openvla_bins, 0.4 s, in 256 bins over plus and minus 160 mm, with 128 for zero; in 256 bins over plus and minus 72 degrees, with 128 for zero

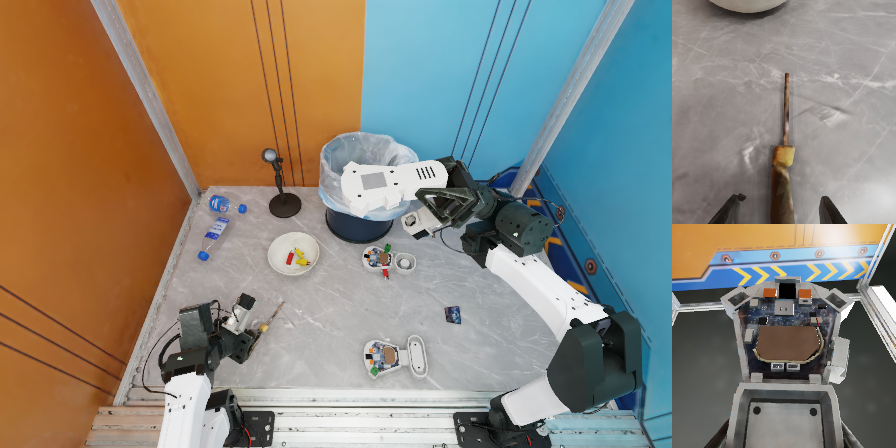R 129 -68 522, -89 -22 -40, 10 76 -64, 54. L -214 264 837, 33 0 95, 88 38 -30, 45. Camera 882, -1 -63 -77

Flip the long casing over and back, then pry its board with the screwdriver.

128 127 129 127 128 128 34 128 127 128 128 128 128 126
